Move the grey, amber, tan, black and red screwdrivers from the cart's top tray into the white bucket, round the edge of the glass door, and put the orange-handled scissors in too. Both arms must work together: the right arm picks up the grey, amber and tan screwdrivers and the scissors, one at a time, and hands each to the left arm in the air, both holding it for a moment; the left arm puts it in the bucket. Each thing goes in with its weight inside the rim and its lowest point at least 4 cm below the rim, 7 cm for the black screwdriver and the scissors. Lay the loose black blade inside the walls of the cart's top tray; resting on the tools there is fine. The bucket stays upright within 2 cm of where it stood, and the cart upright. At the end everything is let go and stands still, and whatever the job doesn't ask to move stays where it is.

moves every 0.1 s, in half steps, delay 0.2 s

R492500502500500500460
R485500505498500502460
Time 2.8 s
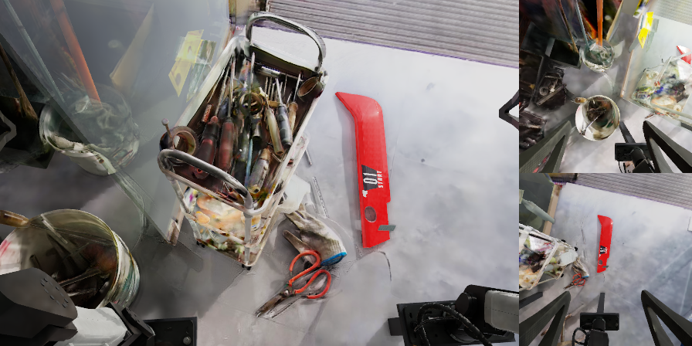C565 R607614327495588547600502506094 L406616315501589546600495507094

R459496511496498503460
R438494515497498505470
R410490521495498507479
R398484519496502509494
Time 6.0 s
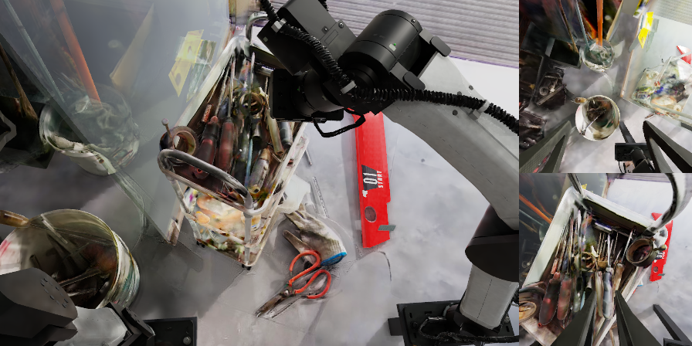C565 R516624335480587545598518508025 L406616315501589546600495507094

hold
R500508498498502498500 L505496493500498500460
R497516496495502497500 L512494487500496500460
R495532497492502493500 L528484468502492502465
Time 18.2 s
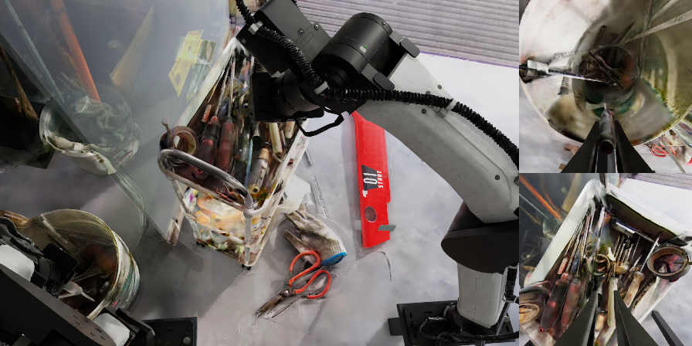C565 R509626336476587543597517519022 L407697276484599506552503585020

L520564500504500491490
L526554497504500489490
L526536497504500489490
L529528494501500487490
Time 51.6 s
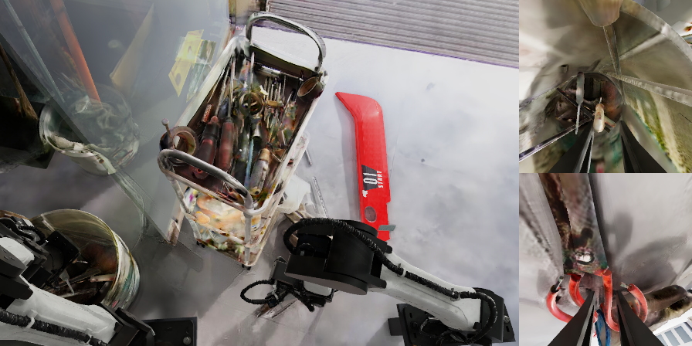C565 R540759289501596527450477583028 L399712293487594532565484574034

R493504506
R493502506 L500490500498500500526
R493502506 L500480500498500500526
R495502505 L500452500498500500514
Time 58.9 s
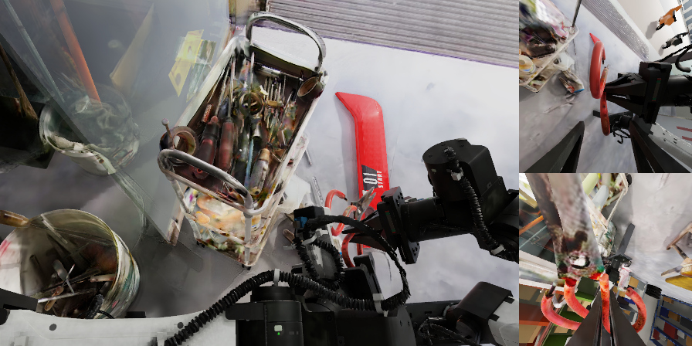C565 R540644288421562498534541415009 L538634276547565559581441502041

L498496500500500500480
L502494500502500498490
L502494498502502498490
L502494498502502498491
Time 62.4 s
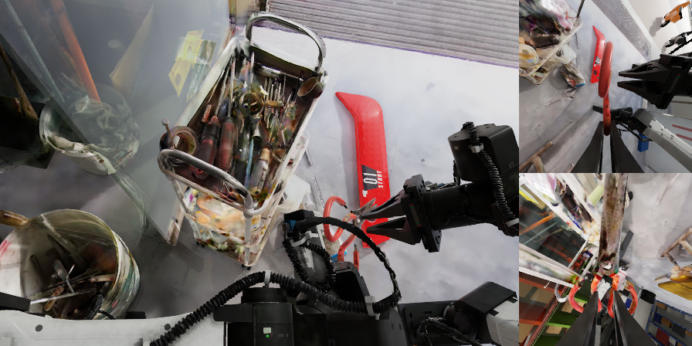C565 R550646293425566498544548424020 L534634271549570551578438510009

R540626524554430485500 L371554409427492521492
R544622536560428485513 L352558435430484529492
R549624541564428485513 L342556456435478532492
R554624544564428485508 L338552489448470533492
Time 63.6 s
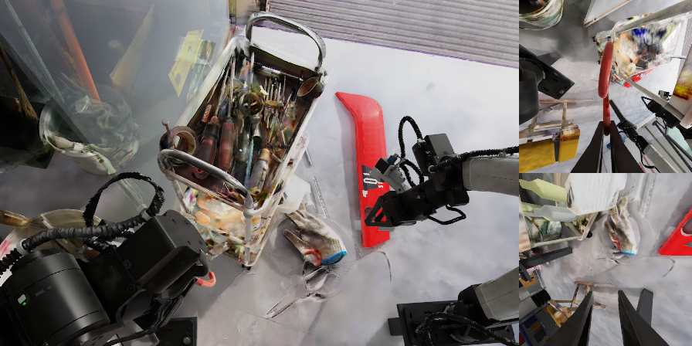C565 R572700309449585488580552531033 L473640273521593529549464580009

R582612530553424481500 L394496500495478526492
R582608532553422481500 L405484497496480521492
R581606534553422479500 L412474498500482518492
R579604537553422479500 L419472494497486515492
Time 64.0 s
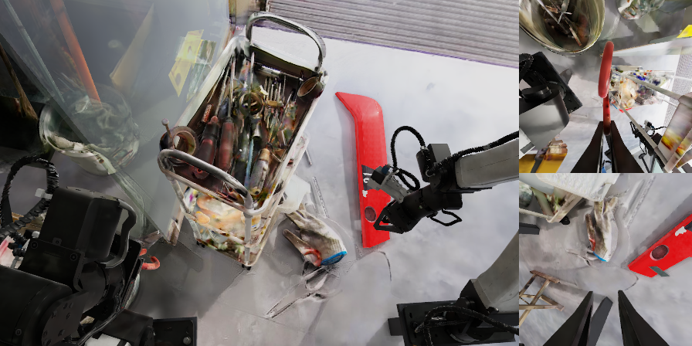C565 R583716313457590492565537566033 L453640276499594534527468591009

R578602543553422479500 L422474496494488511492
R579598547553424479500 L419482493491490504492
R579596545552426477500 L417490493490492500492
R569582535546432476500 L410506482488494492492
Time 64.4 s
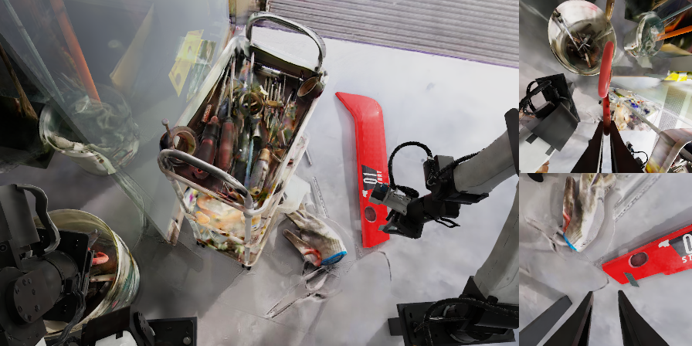C565 R594733318464593500539515591033 L437634274482593532507468595009

R561572526540440477500 L405516477491498488492
R544550517529454482500 L409538466497500484492
R533536511521466485500 L414554461503504483492
R521522502512478489500 L439582470505510485492
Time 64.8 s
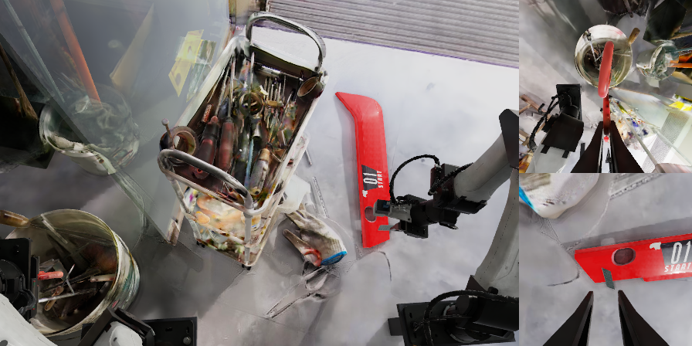C565 R603744322470595510512494599033 L421637266483597519485478596009

R513516493504488491500 L461610480506514480492
R509512486499494494500 L483626495506518480492
R509512484497498495500 L491630504508516482492
R507512482495500495500 L493626508507514486492
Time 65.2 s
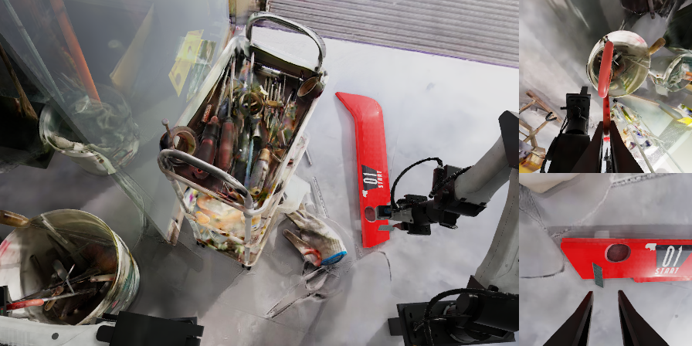C565 R605745325472595514502486599033 L413652259493598516481482597009

R506512480495502495500 L493622508508510488492
R507510482495502497500 L492604510509508492492
R503506485 L492588510509506494492
R501504487 L494574511509506496492
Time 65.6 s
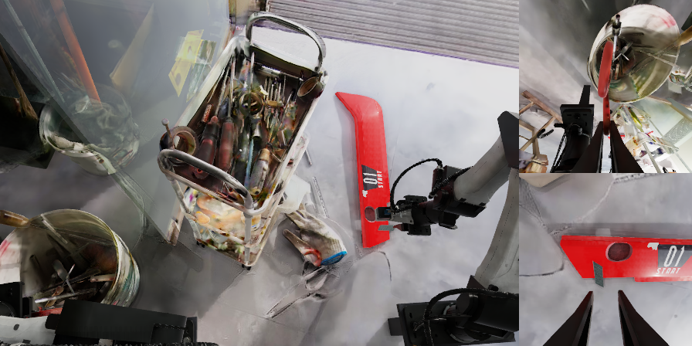C565 R605746324473595513501486599033 L413671258500599515482485597009

R498502490 L498570511509506496492
R496500493 L504560511509506496492
R497500495 L508550511509506494492
R497500496 L511532512509506494492
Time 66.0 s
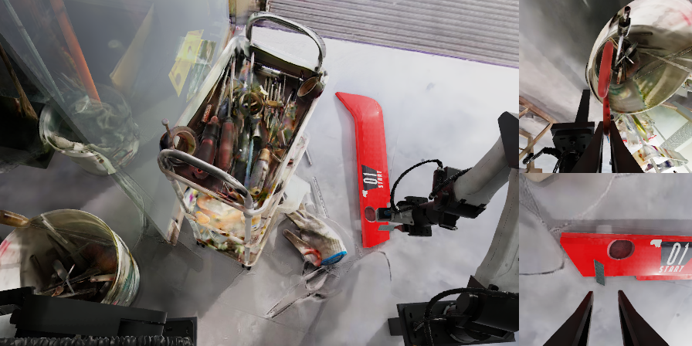C565 R606747324474596513502487599033 L412681258499599515483485597009

L513522512509506492492
L519516510509506492492
L522516510508506488492
L527516511508506488532
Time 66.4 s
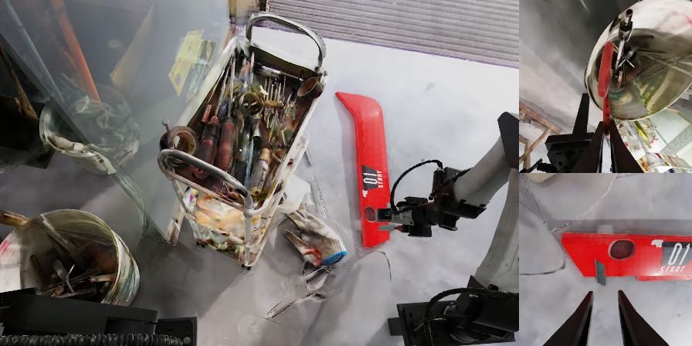C565 R606747323474596513502487599033 L410683258496599516483484597009

L527516511510506488532
L524514509508504488523
L520510506506502491500
L511506504503502493500
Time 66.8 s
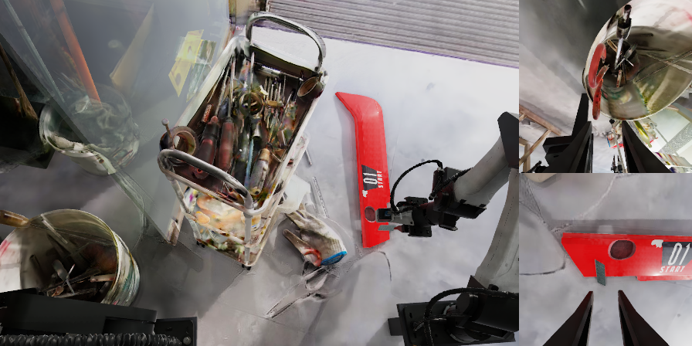C565 R606747323474596513502487599033 L411684259499598518485482597039

L507502503
L504502501
hold
hold
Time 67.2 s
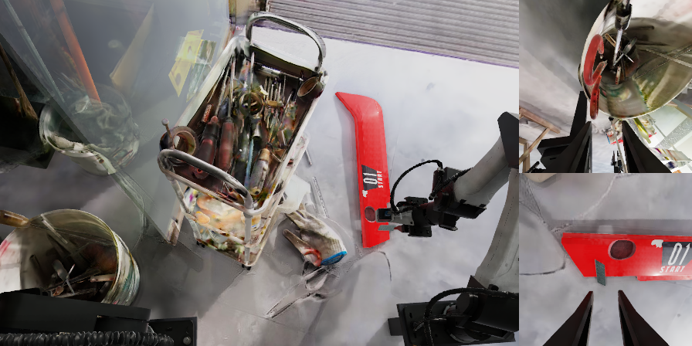C565 R606747323474596513502487599033 L412685259501598520485481597039

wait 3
R498506498 L504490499
R498514498498498500500 L504480499
R495530497496496499500 L507450503500502500500
R494544499496496499500 L506422507500504502500
R496540509 L511384522502516510500
R498530519503494495500 L528366537505526513500
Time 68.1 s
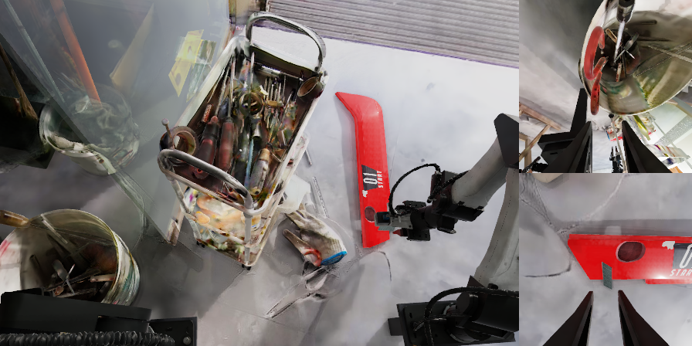C565 R605751320473596508502492600033 L413681259503598519485481597039

R499514523505494495500 L561368555507540513500
R501506524505496495500 L585376562509548512500
R502502520505498497500 L601384561511554512500
R502502518 L603386554513554514500
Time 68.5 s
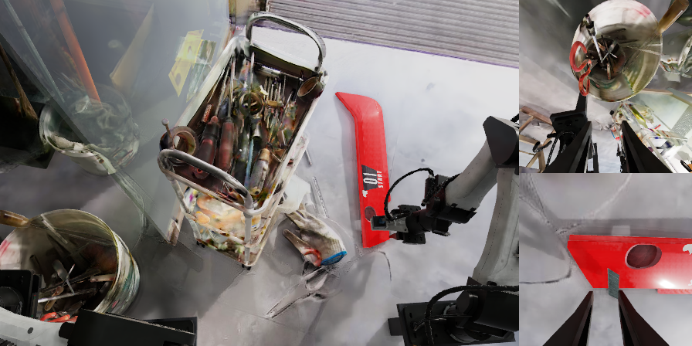C565 R604755320473596508500492600033 L417662268496597523508478597039

R501502516 L603384544518554517500
R501502514 L602382536522554518500
R501508514 L599384524526554517500
R500516510500498498500 L596384519528554515500
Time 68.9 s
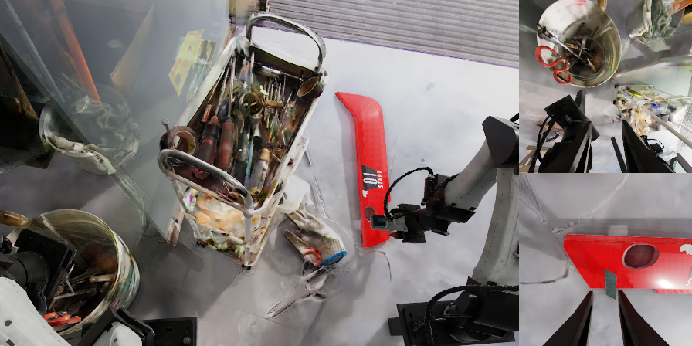C565 R604755321473596508500491600033 L433645278496595532546473585039

R499524504 L588388510530554514500
R498530500496498499500 L581388506532554514500
R498526498 L572388501533552513500
R498522500 L566388501533552513500
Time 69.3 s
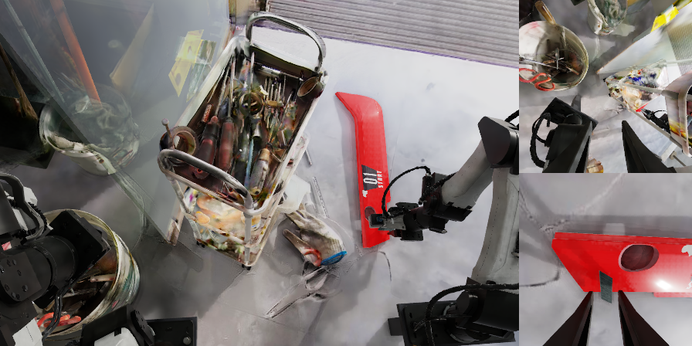C565 R604758322474596508499491600033 L449628281505589546575466556039

R498512500 L561386508535550513479
R498512498 L557386519533550513479
R498512500 L559394549530544514489
R498510500 L562398573526536517500
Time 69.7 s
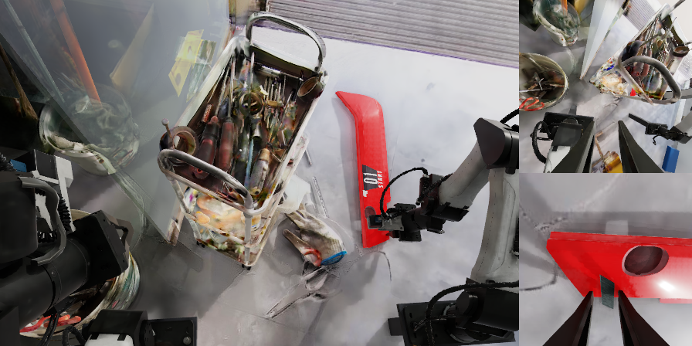C565 R604759322474596507499492600033 L463612281523581554592464516019

R498510500 L564420601522524518500
R498510500 L566434619520514518500
R498510500500498500474 L562456632520506518500
R498510500500498500474 L566462639522506516500
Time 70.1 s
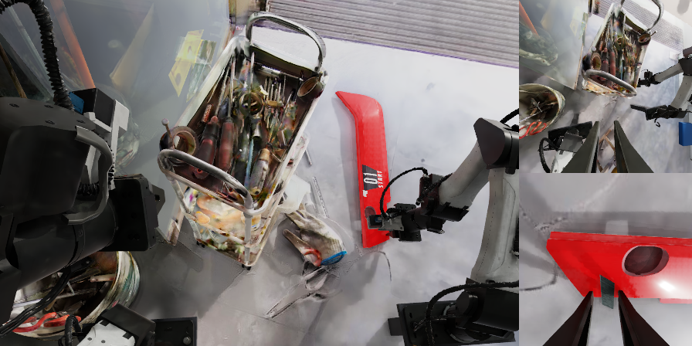C565 R604760322474596507499492600033 L476602292527582550596472494019

R498508502500498500487 L566478641522506516500
R500506498500498500493 L566486639522506516500
R500506498500498500493 L561506634520506516500
R498506498500498500492 L555522636516506517500
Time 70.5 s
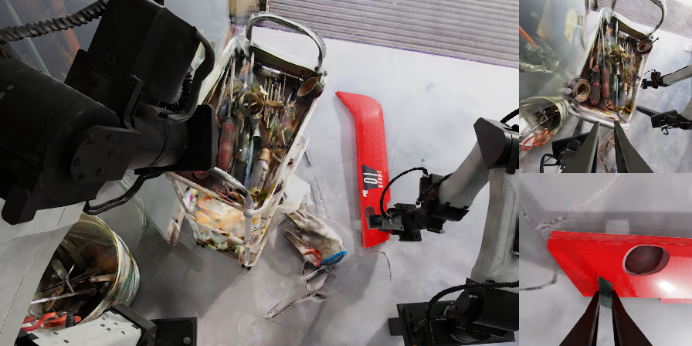C565 R604759322474596507499492600016 L487605312521587545598482490019

R500498498 L524542626510504520500
R502490498502500500490 L498554619507502523500
R504470497 L469548596505500522500
R506452499506502499490 L449544580505496522500
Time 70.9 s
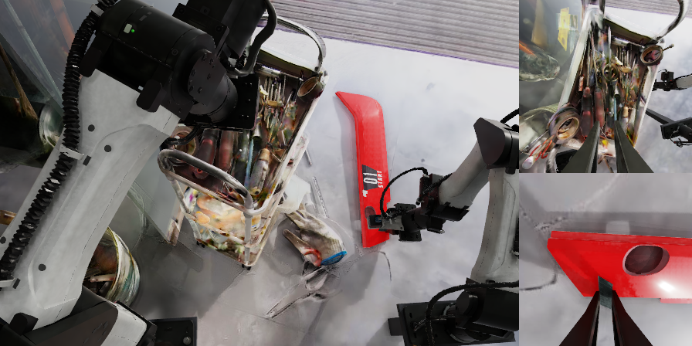C565 R604759322474596507499492600016 L494618328513592538599492485019

R511434502508504498490 L453528559506498517500
R515420511512504498490 L464520542507498515500
R517428523514504497490 L479506535510500510500
R517442523512504498490 L486498530512498508500
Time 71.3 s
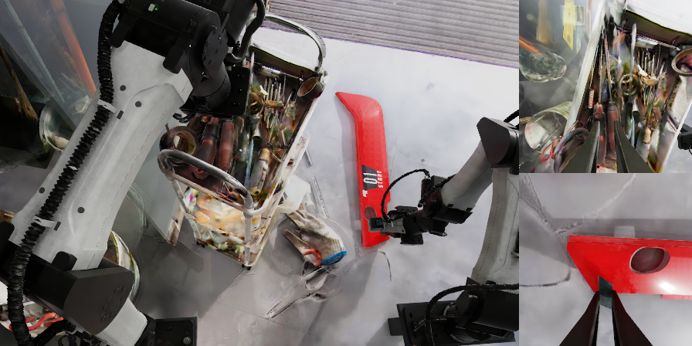C565 R604754319474596507499492600016 L488625335506594534599498487019

R515462515508504498490 L490494529511498506500
R512474508504504499490 L490494529511498506500
R510478508 L490494529511496506500
R510478510 L490494529511496506500
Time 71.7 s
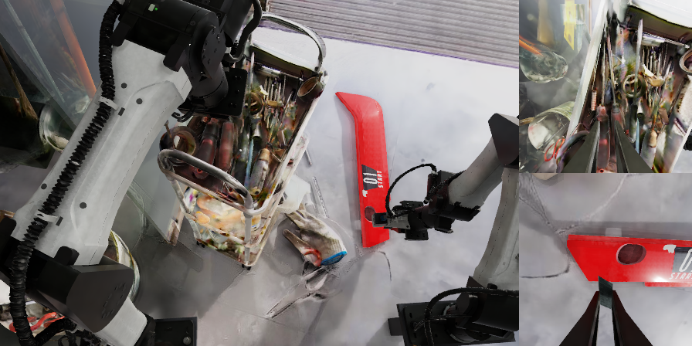C565 R604749321475596510499489599016 L488626335506594533599499485019

R510478510 L491494524511496504500
R510478508 L493494518509498502500
R509480506 L496494511
R506488501 L498496502
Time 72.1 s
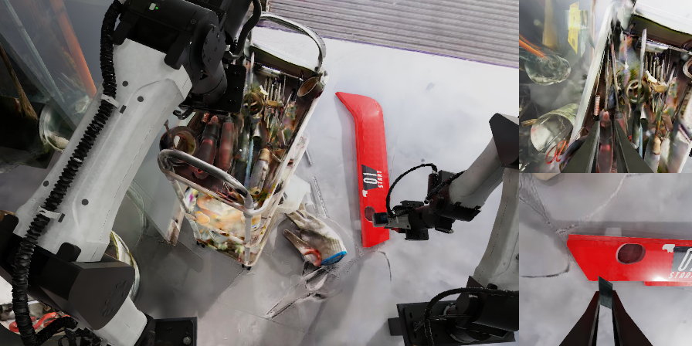C565 R605748322475596512500488599016 L486625338503593537599502487019

R501496496
R498500492
R498500492
R499500494
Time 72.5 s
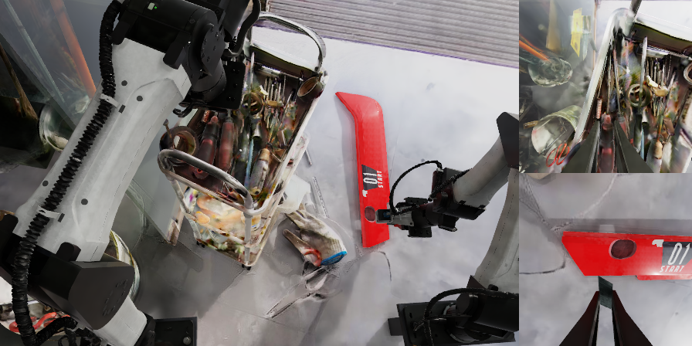C565 R606747323476596513501487599016 L486625339503592538599502487019

hold
hold
hold
hold
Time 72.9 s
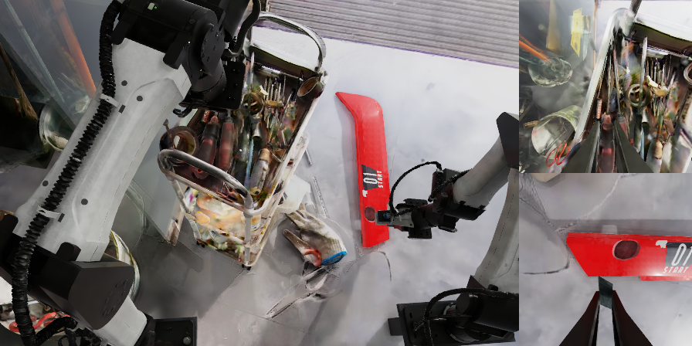C565 R606747322475596512501488599016 L486625339503592538599502487019

hold
R497492507500502500490 L501506496496500501500
R494484509500506500490 L501512496
R485462517496514501490 L501528494491500504500
R476446521493522504490 L500544492485500505500
R460420525489532504490 L500546492485500505500
R447404519483540506490 L501548494483500506500
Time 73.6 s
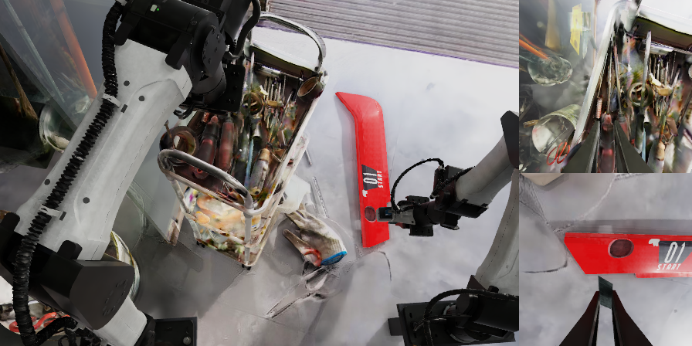C565 R605742324476596514505487599016 L486627338502593536599503487019

R440392517481548506490 L503548493483500506500
R439388511477554507490 L503546493485500505500
R441388502475558507490 L502542491487500505500
R443390500475560507490 L502536491489500504500
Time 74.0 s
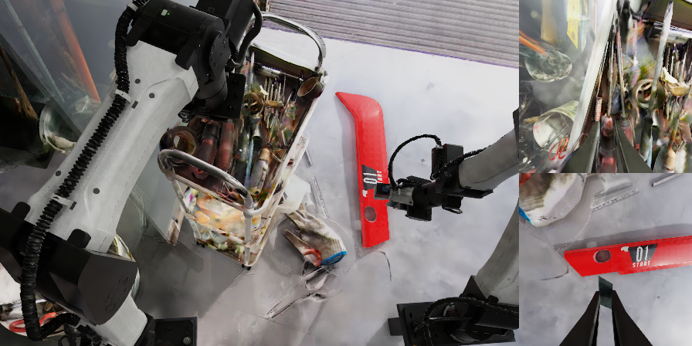C565 R597723331476596516521489597016 L485633337499595530599505487019

R444386506479560506490 L505524497492500502500
R445380511483560506490 L505520497492500502500
R445376510485560505490 L503520495493500504500
R444376508487562505490 L503518495493500504500
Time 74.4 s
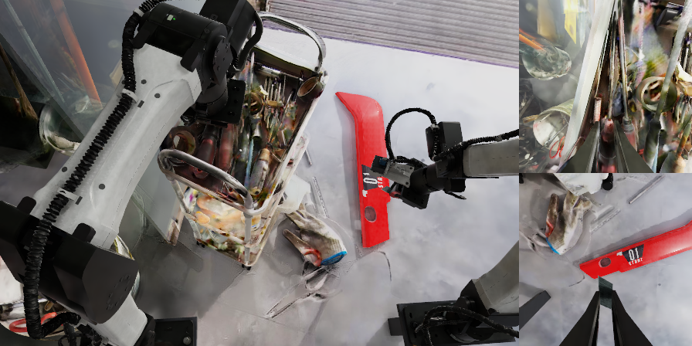C565 R589705332476596515544497590016 L485635337498596529599506487019

R446376503489562506490 L503518495492500502500
R447374499489562506490 L503518495493500504500
R451372498491560506490 L501518496493500504481
R451368498495560507490 L501514494493500504481
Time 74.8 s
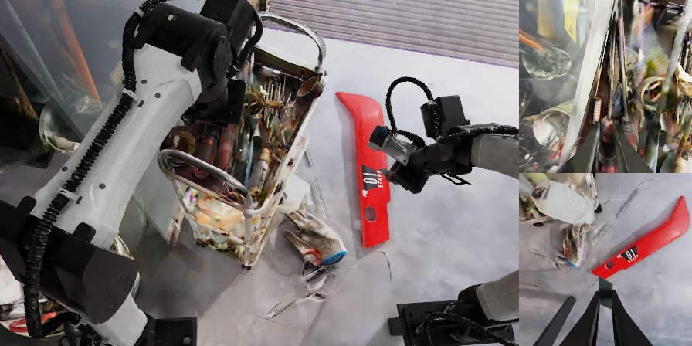C565 R580685333477596518565501576016 L485635337498596528599506487019

R454368493497560507490 L494510493495498503488
R455368489498562509490 L494510493495498503488
R456366487500562508490 L495508495495498503488
R458364486502562510490 L497508495
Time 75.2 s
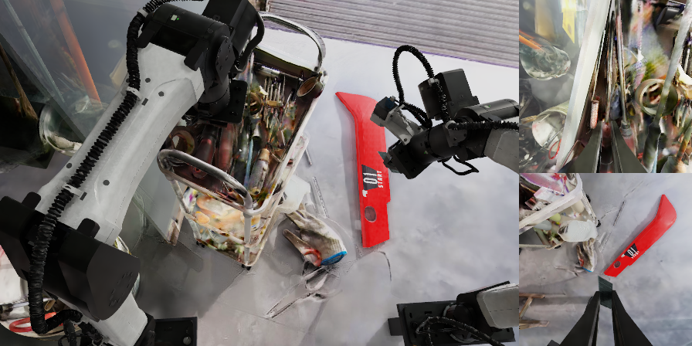C565 R572664332478595522581505558016 L486636337499596528599505486012

R459364482504562511490 L499500496
R461362482507562513490 L500492498498500502490
R465366479509562512490 L502474500502500502490
R469368478509562514490 L502458502508500500490
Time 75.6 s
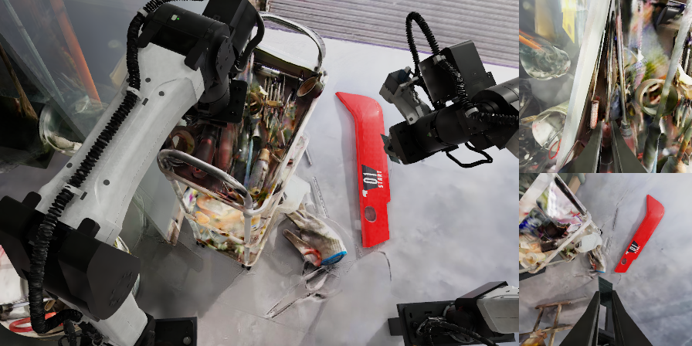C565 R565643328480594528593509536016 L486636337498596527599506486012

R477386480509558512490 L505438505514500499490
R484400483509552512490 L508418509522500497490
R490430490508542511490 L511400514527500494490
R493452497508534507490 L513396514529500494490
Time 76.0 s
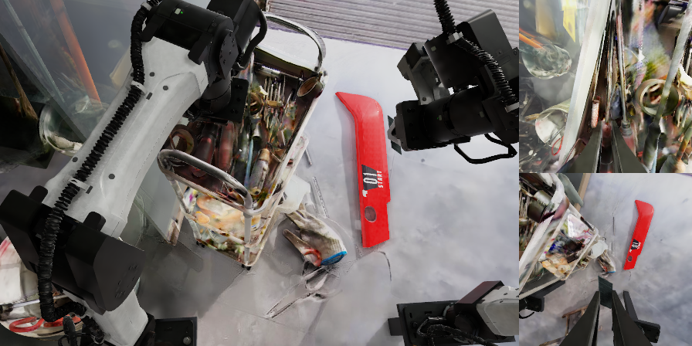C565 R560624324481591536598514515016 L486634338497596527599507486012

R493474506507524505490 L510410510525500495490
R493478514509516502490 L508428507522500495490
R490482519509510504490 L505448503515500495490
R488480521511508504490 L504458501513500495490
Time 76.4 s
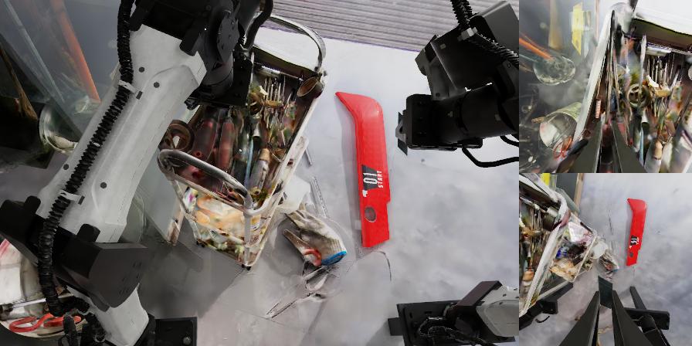C565 R560621321484591537599515504016 L487624339498593535599508486012

R484480522511506504490 L505460503513500495490
R484480522511506504490 L505460503515500495490
R486484519509504504490 L507460505515500493490
R489494517507504503490 L507460505515500493490
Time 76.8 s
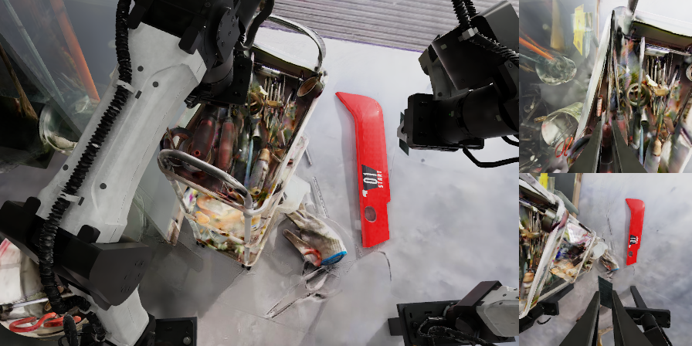C565 R560619321484591539599516502016 L487624339497594535599509486012

R491500514 L507460505515500493490
R490500512 L505468503511500494490
R492498510 L502476500509500496490
R495498505 L500482500507498496490
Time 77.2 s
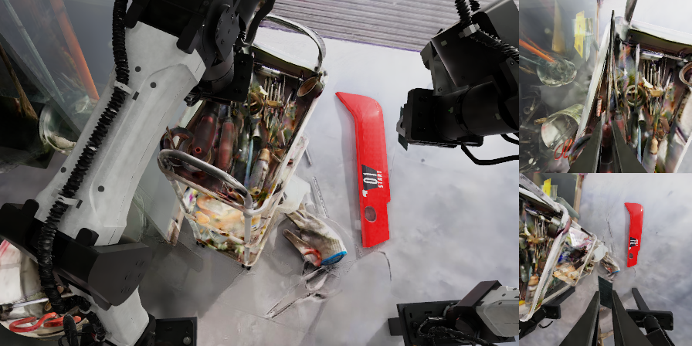C565 R559619323485590541599516500016 L488621340498592538599508486012

R496500503 L500486498505498497490
L500486498505500497490
L500488500
L500492500
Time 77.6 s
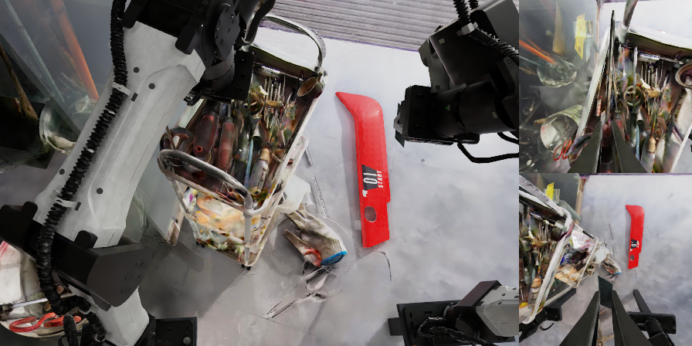C565 R559618324484589543598517500016 L488620340499592539599507487012

hold
L501504504
L503506504
L500508502
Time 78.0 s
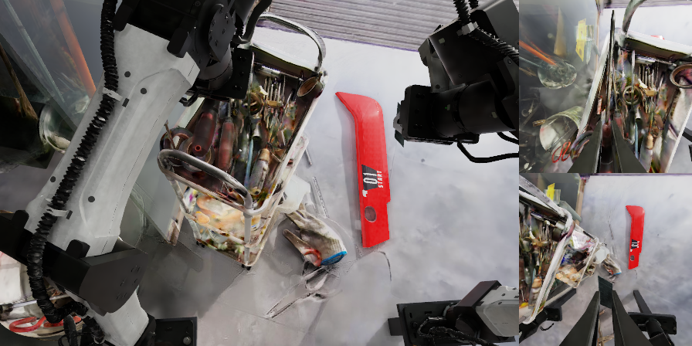C565 R559618324484589543598517500016 L488618339500591542599506487012

L500508502
L500508502
L500508500
L500508500
L500508500
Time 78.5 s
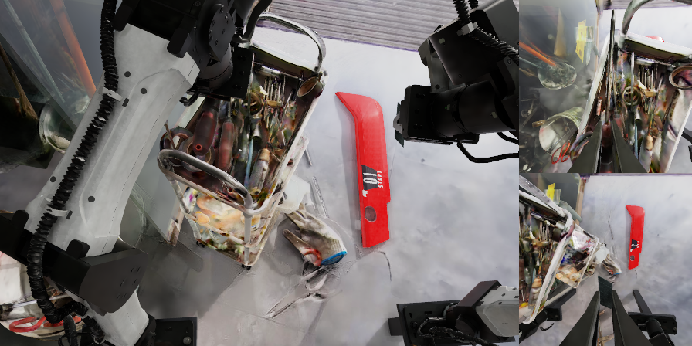C565 R559618324484589543598517500016 L488618340500591542599506487012

L500506500
L500506500
L500504500
L500504500
L504500501500498498490
L506494501501494494490
L515478501505486483490
L523464501511478473490
R494498501 L536438497515468456490
R486496503500498498490 L547416490519462443490
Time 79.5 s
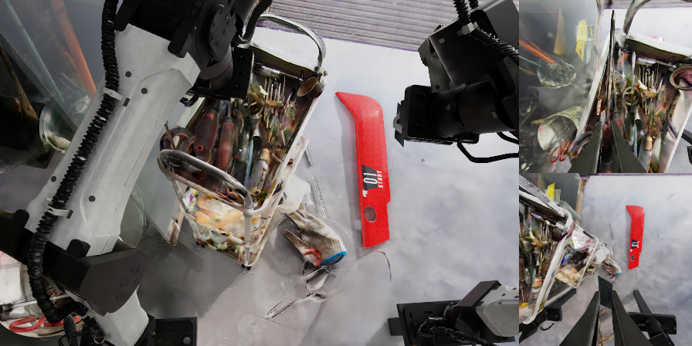C565 R559618324484589543598517501016 L488618340500591542600504491012

R463490510 L551392469520458430490
R446480515504498497490 L548380447519456425490
R423468520508500498490 L536380409513458424490
R412466520509502496490 L527386384508460423490
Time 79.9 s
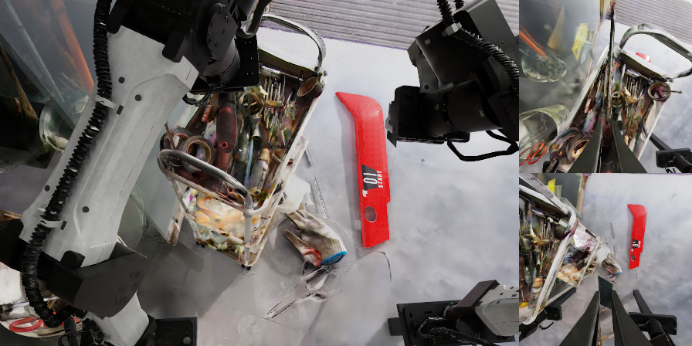C565 R552618325483589542599517504016 L493610338511587549598483510012

R400470521511504496490 L510408363499466429490
R396476522513506493490 L496436356491472437490
R398494519512508491490 L483462359485478446490
R400506519512510491490 L473484361480482453490
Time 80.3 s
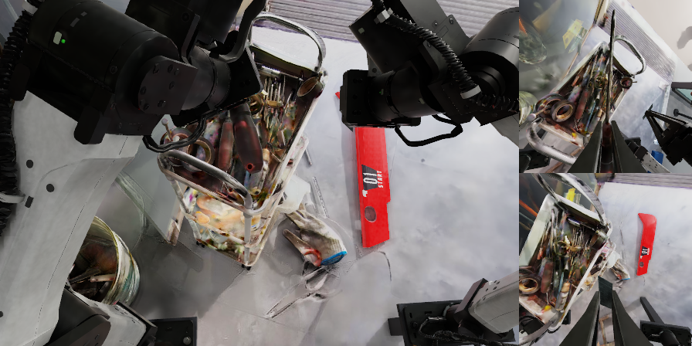C565 R533614328481587546598516509016 L494595318528577557585452523012

R422534518506510489490 L458502360476484456490
R439554519501512487490 L449510362475484458490
R471564518493510487490 L441524365473480459490
R485560517490508490490 L438536372471478457490
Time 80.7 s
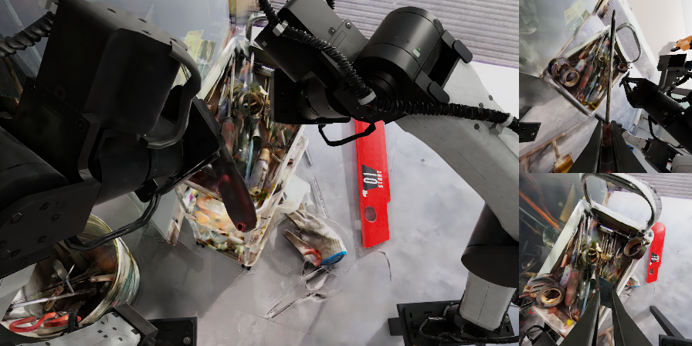C565 R514619331483585550599513510016 L487593297538574555571439534012

R497550513486506493490 L446566387465472460490
R500544510485504497490 L451586402461466461490
R502538508484504499490 L470610433454464467490
R504534507484502499490 L479622459451460471490
